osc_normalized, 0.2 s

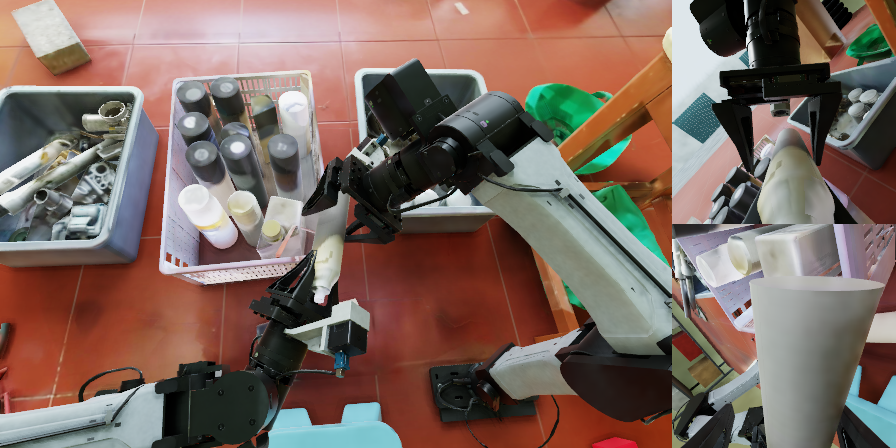R 234 -20 279, -13 69 -71, -33 -70 -63, 72. L 170 -8 286, 89 -46 2, -33 -66 -67, 34. Camera 45 -1 717, 39 -6 -92, -6 -100 4

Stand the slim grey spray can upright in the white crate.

[0.000, 0.000, 0.000, -0.004, 0.010, 0.002, -0.86, -0.003, 0.004, 0.030, -0.034, -0.004, 0.000, 1.00]
